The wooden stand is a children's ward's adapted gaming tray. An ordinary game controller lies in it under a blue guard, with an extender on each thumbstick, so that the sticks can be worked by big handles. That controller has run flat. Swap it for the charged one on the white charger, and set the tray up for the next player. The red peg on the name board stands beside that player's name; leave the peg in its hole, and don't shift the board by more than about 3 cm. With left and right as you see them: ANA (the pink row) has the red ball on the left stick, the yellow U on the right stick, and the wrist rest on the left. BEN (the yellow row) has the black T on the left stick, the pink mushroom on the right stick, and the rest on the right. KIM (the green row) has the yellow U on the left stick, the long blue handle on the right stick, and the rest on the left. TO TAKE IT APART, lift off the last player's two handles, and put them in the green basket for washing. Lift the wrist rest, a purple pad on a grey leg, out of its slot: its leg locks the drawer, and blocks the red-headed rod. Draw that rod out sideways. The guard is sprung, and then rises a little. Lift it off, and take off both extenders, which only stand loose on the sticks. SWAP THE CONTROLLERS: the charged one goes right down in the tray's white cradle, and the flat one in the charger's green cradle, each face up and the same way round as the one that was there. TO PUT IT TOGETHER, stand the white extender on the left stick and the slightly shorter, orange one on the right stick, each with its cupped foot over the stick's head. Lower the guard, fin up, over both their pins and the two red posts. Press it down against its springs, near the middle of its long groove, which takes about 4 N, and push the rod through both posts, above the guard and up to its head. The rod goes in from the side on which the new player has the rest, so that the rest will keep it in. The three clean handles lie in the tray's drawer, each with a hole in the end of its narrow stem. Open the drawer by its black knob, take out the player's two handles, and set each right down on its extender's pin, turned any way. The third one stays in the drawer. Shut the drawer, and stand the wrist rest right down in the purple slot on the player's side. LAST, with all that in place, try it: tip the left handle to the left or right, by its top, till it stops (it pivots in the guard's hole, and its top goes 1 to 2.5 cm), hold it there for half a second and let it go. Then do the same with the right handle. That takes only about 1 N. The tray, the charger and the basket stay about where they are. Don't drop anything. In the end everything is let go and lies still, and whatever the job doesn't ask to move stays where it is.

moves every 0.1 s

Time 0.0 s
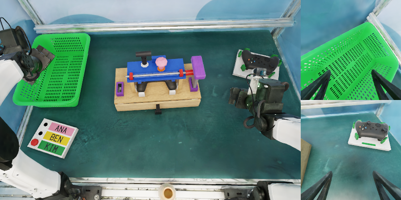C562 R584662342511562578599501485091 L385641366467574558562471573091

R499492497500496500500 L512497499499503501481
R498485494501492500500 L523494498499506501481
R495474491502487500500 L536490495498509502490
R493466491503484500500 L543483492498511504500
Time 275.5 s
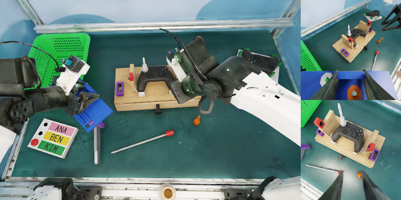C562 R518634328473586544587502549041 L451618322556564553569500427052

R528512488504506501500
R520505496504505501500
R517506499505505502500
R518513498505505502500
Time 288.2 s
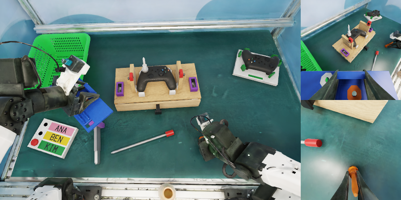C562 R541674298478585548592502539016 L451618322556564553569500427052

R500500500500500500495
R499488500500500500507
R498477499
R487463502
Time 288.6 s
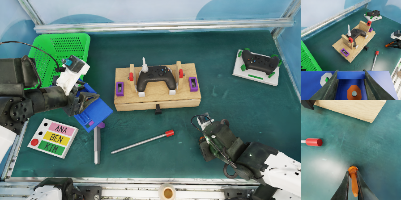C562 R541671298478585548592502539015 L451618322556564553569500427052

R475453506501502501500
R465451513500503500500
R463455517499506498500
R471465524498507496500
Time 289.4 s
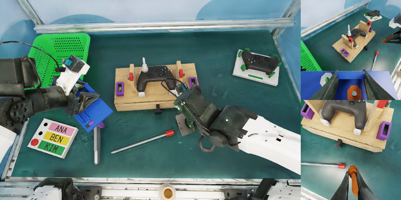C562 R521650312478585549593503536015 L451618322556564553569500427052

R490481526500505497500
R484477533500505498500
R489482525501504498500
R491483525500503498500
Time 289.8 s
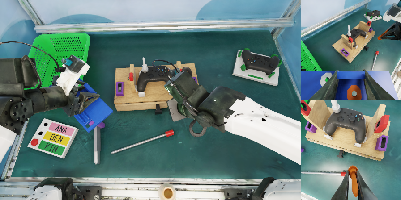C562 R516645321480585550594503533015 L451618322556564553569500427052

R491483527500503497500
R487480536500503498500
R490484526
R492486525499502498500
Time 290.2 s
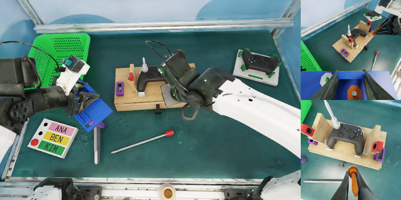C562 R512640332482584551595503530015 L451618322556564553569500427052

R491486527498502497500
R487483536499502498500
R492488525
R494490522498501498500
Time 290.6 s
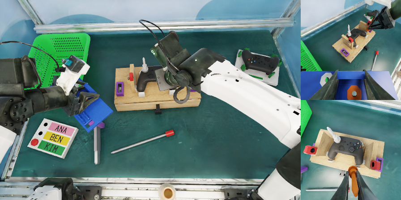C562 R509636342483584552596502528015 L451618322556564553569500427052

R492489525498501498500
R488485533498502498500
R492490525498501498500
R496500517497501497500
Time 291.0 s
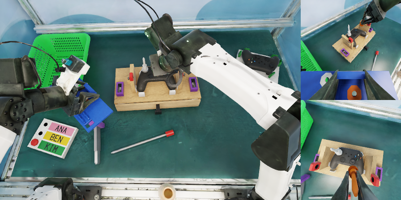C562 R505632353484584552597503526015 L451618322556564553569500427052

R498507512497501497500
R496509514498501498500
R496508512
R498508507
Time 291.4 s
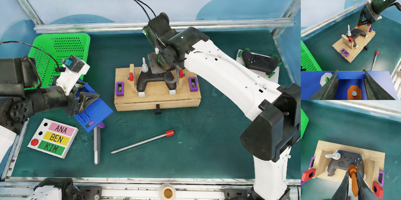C562 R504636357486585551597501525015 L451618322556564553569500427052

R499506503
R499505501
R499508501
R499510501
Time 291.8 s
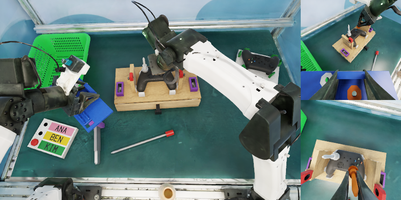C562 R504638357486586550597501525015 L451618322556564553569500427052

R499509502
R498506502
R498502502
R498499502
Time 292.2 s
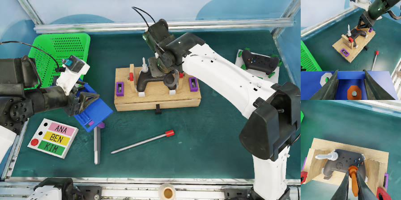C562 R504641357487586550597501525016 L451618322556564553569500427052

R498497502
R499497502
R499498501
R500498501
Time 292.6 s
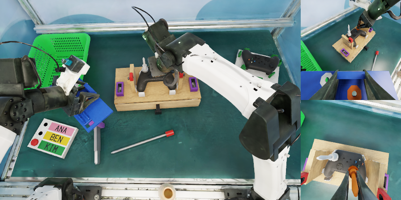C562 R504641357486585550597501525016 L451618322556564553569500427052

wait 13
R498501498
R497503497500500500500
R497505496
R498507496499500499500
R499506496
R499504497
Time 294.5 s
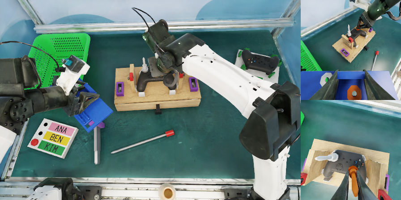C562 R504642357486585550597501525016 L451618322556564553569500427052

R499504497
R499504497
R499503497
R500504497
R500504498
R500504497
R500503497
R500504497
R500504498
R500504497
R500503498
R500503498
R500503498
R500503498
R500503498
R500503498
R500503498
R500503498
R500503498
R499502498
hold
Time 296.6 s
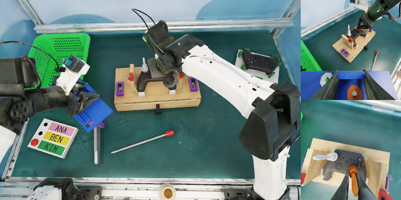C562 R504642357487586550597501525016 L451618322556564553569500427052

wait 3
R500503500
R500506500499499499500
R500508500
R499509500498499499500
R499512501
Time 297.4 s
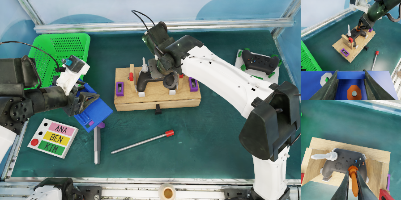C562 R504643357487586549597500525016 L451618322556564553569500427052

R499514501498500498500
R498513501
R499511501
R499508501
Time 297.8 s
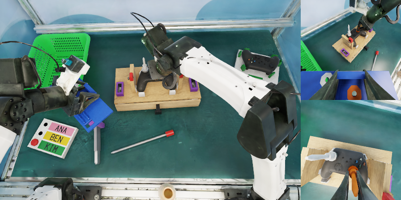C562 R504645357488587548597500525016 L451618322556564553569500427052

R499506501
R500506501
R500506501
R500506501
R499506501
R499506501
R500505501
R500504501
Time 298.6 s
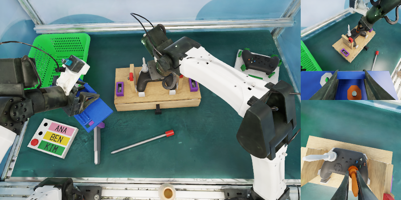C562 R504646357488587548597499525016 L451618322556564553569500427052

R500504501
R500504501
R500504501
R500504501
R500504501
R500504501
R499503501
R499503501
R500503501
R500503501
R500503501
R500503501
R500503501
R500503501
R500502501500500500526
R500500501500500500526
R501499500500500500515
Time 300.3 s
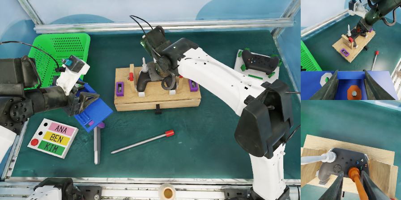C562 R503648357489588547597499525040 L451618322556564553569500427052

R501493500
R501479498
R502470496
R502459495
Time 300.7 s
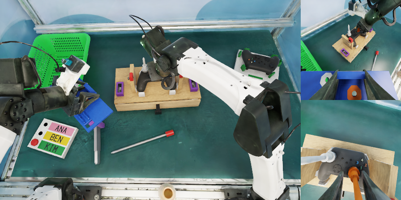C562 R503647357489588547597498525041 L451618322556564553569500427052

R502452493
R507443490501499502500
R512438486501498501500
R524449479502493502500
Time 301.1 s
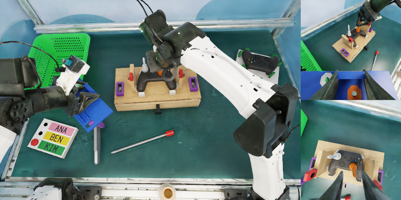C562 R503633357487586549597500525041 L451618322556564553569500427052

R536463472504489503500
R538472469505486504500
R537465477510484509500
R530460484514482512500
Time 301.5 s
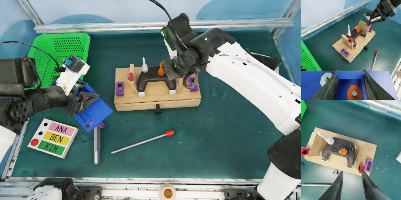C562 R517632346484587546594499535041 L451618322556564553569500427052

R525466485514482511500
R524468484514481511500
R524470483514480512500
R523472482513481511500
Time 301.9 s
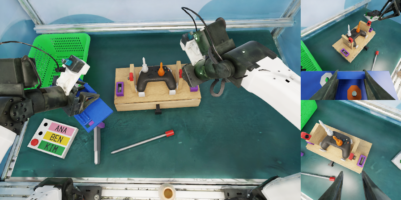C562 R528630341472583549588502547041 L451618322556564553569500427052

R524470481514480511500
R523470479515478511500
R522474478514479510500
R519475478513479509500
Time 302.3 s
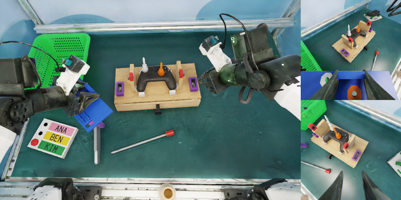C562 R540627336460577550581504558041 L451618322556564553569500427052

R514476479513480509500
R511479480511481508500
R508480481510483507500
R504481483509485506500
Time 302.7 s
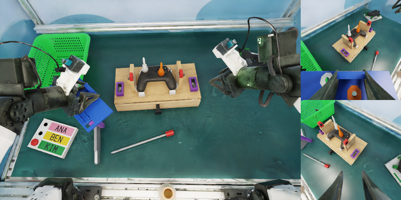C562 R546624333451571550574503567041 L451618322556564553569500427052

R502484482508487506500
R502486481506489505500
R502487481505490505500
R501486482505490505500
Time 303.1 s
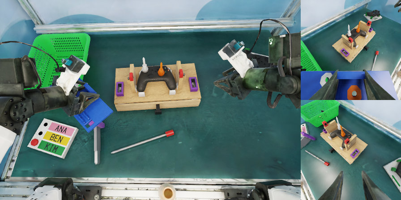C562 R548623331447569550570502572041 L451618322556564553569500427052

R502488482505491505500
R502489481504491505500
R499489482504492505500
R496488484503493504500
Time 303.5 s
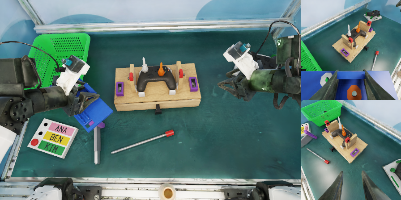C562 R550623330444567549567501574041 L451618322556564553569500427052

R494489485503494504500
R495489486503496504500
R495488487503496504500
R495488487503496504500
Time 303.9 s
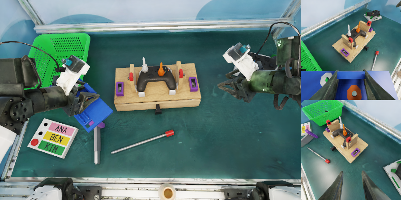C562 R550623329444567548566501575041 L451618322556564553569500427052

R495488488503496504500
R495488488503496504500
R495488488503496504500
R496490490502497503500
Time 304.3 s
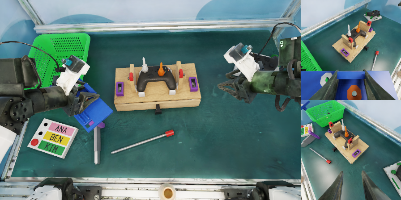C562 R549621328441565549564501577041 L451618322556564553569500427052

R498495493500498502500
R499500497
R500502499
hold
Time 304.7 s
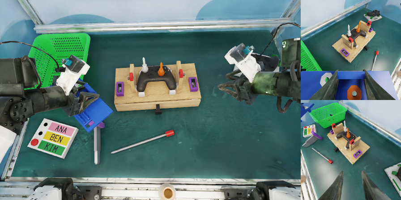C562 R549620327440564548563501577041 L451618322556564553569500427052

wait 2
L508500507500497500504
L515499514499493500500
L524498525499487500500
L525496534499482500500
